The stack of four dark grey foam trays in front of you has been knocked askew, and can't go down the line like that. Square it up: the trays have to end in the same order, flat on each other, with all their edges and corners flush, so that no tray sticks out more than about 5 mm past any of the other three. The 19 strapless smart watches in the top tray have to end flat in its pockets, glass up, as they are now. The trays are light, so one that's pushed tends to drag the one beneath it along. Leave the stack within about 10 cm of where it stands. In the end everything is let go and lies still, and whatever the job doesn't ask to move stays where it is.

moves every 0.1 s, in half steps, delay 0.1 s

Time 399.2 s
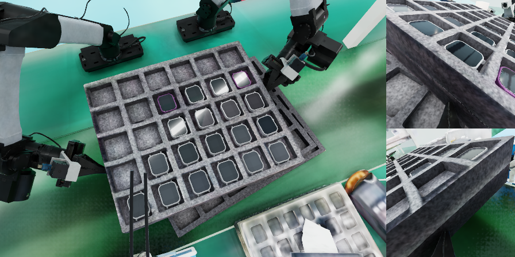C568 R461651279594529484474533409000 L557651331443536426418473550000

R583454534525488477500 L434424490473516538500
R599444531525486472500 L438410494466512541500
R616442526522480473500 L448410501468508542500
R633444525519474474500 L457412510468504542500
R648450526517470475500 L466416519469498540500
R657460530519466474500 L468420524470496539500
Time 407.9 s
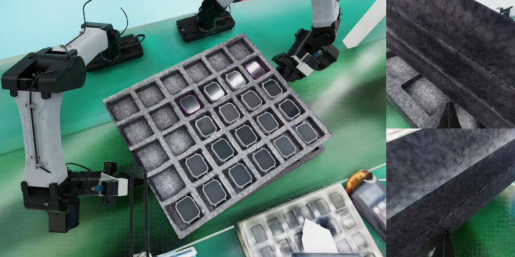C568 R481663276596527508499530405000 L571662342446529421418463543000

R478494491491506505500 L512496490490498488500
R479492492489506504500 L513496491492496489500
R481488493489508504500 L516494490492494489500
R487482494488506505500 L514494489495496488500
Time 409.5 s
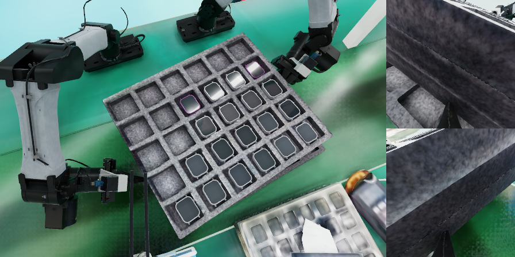C568 R480661276595529505497528404000 L570661339447529421416469545000

R496504494
R496502494
R495502496
R496502498
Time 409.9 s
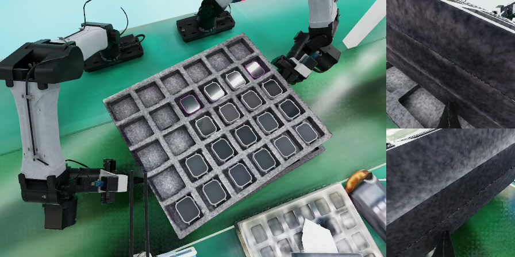C568 R480661276595530505497526404000 L570661339447529421416469545000

hold
hold
hold
hold
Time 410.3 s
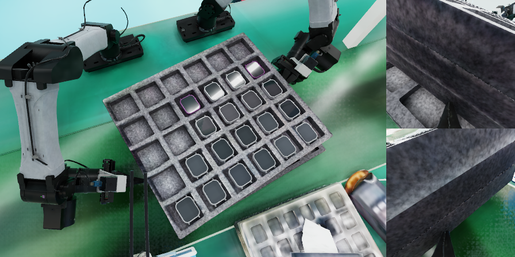C568 R480661276595530504496526403000 L570660339447529420416469545000

hold
hold
R513500509503496499500 L487500496499504502500
R526500519507494499500 L474500489500508504500
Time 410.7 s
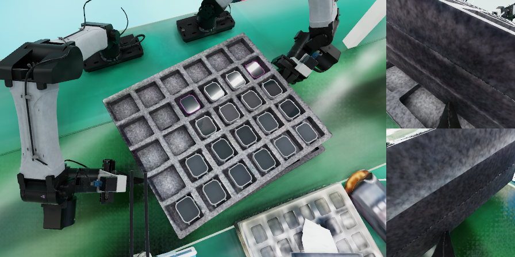C568 R480661276595530504496526403000 L570660339447529420416468545000

R538496527513492497500 L464494487500508509500
R545490535518490495500 L458490486500508513500
R556470536521490490500 L454474480495506520500
R570452543526490484500 L446454474489506528500
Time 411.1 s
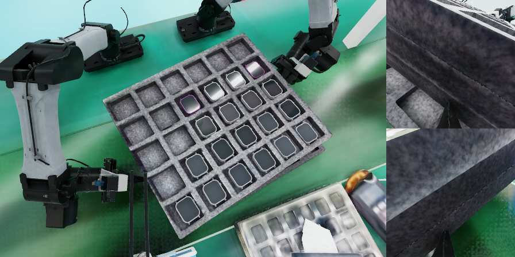C568 R480662277596529505497528404000 L570660339446528421417468545000

R584434546528490480500 L458442473482502531500
R598418550528488476500 L470428470479496534500
R608418557528486476500 L483430471479494534500
R604420556526486475500 L480434472479494534500
R608424562525484477500 L485438472480494532500
R611426564524482478500 L486444473481496533500
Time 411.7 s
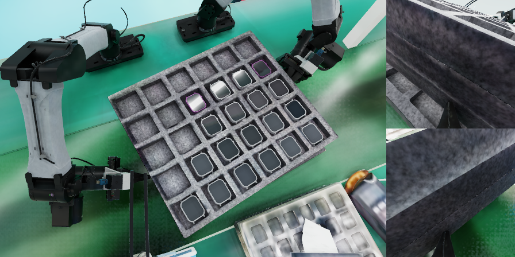C568 R484661278596527507499529404000 L574658339450526418415470543000

R616428568524480478500 L493448474482496531500
R608430562523480480500 L482450473484498532500
R601430558521482479500 L472454475486500533500
R593430557522484482500 L461456474486502533500
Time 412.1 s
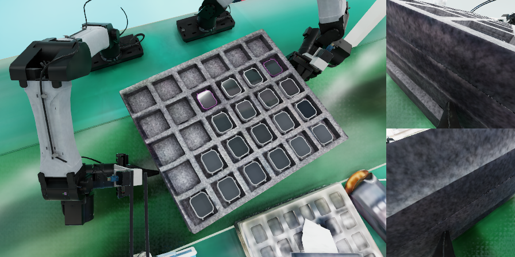C568 R489660281596526512504530405000 L581656340454525415412473539000

R591430556522486482500 L460458472488502534500
R591432556522486482500 L460458473488502534500
R575452550517484488500 L461480479494504526500
R563470544514484494500 L461498483500506522500
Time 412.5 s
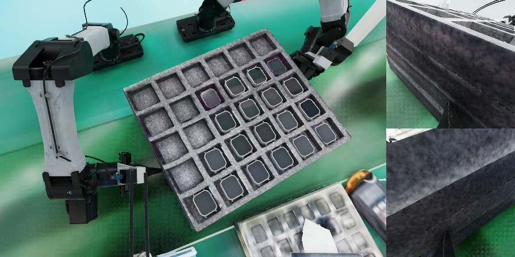C568 R490660282596525513505531405000 L583656340456525414411473538000

R553482542512484499500 L460512487505508518500
R551484541512484499500 L460514487505508516500
R546484534510488498500 L465512490505508512500
R540484528511490496500 L470508489504508511500
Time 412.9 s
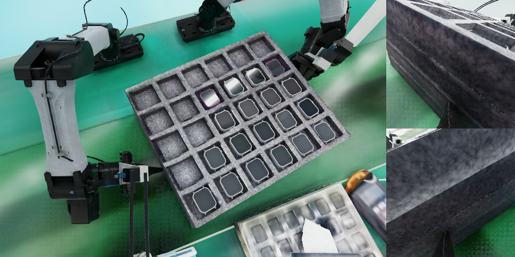C568 R490661283595528514506530405000 L583658340456526414411473538000

R535488524508490497500 L473512491505506507500
R531490522507492499500 L475514492506506505500
R526492519505492498500 L478518494505506503500
R523496516504492500500 L482520496506506501500
R518498513502494501500 L486522497507506499500
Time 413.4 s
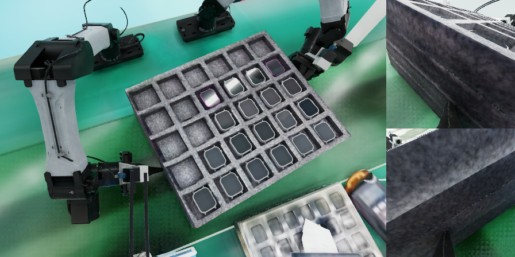C568 R490661283595528514506530405000 L583658340455526414411473538000

R516500512502494501500 L488524497507506499500
R516500512502494501500 L488524497507506499500
R516500512502494501500 L487524496507506499500
R516500512502494501500 L487524496507506499500
R516500512502494501500 L487524496507506499500
R516500512502494501500 L487524496507506499500
R516500512502494501500 L487524496507506499500
R514500512502494501500 L487522498507506499500
R515500510502494501500 L487520498507504499500
R515500510502494501500 L487516498504504500500
R515500510504494502500 L487514498
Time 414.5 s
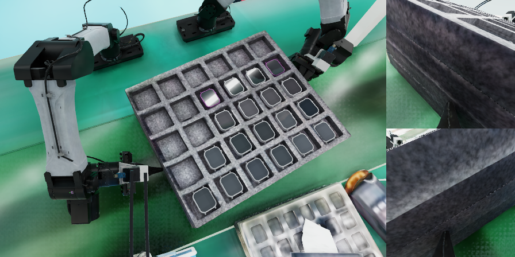C568 R490661283595528514506529405000 L583659340455528415411474538000

R514500512504494502500 L487510498
R514500512504494502500 L487510498
R514500512504494502500 L487508500503502504500
R514500512504494502500 L487506500505502504500
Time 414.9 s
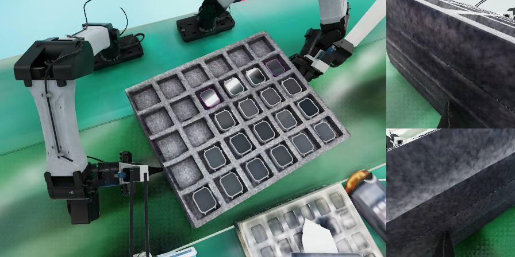C568 R490661283595528515506529404000 L583660340455528415411475539000

R514500512504496502500 L487506500504502506500
R514500512504496502500 L487506500504502506500
R514500512504496502500 L487506500504502506500
R514500512504494502500 L487506500504502506500
R514500512504494502500 L488506501504502506500
R515500510504496502500 L488506501504502506500
R515500510504496502500 L488506501504502506500
R514500512504496502500 L488506501504502506500
R488502497502502501500 L513504511502496501500
R462502481500510500500 L539500521501488498500
R453504477500514500500 L548500524499486497500
